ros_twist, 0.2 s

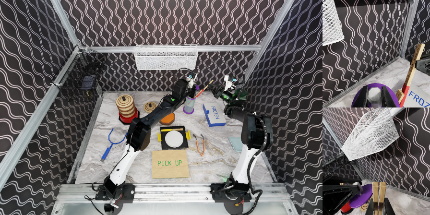R 541 -248 262, 68 72 14, 68 -54 -49, 11. L 547 -147 264, 76 -62 -17, -63 -77 0, 18. Camera -124 53 879, 62 1 -78, 0 -100 -1

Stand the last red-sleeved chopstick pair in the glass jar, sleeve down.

right_twist: {linear: {x: 0.016, y: 0.004, z: 0.004}, angular: {x: -0.02, y: -0.08, z: 0.04}}
right_gripper: {position: 0.000}
left_twist: {linear: {x: 0.000, y: 0.000, z: 0.000}, angular: {x: 0.00, y: 0.00, z: 0.00}}
left_gripper: {position: 0.014}
